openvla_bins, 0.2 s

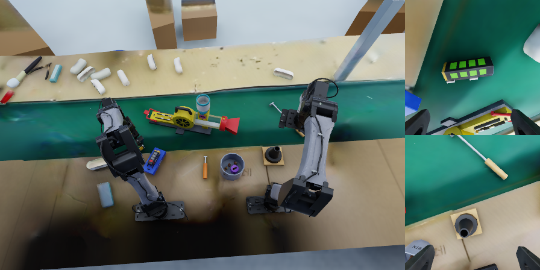R 352 -35 870, 12 15 98, 96 24 -15, 91. L -307 5 1055, 17 31 94, -59 -73 34, 89. Camera 982, -2 -48 -88

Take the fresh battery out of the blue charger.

128 128 128 128 128 128 255 124 127 130 127 126 126 246
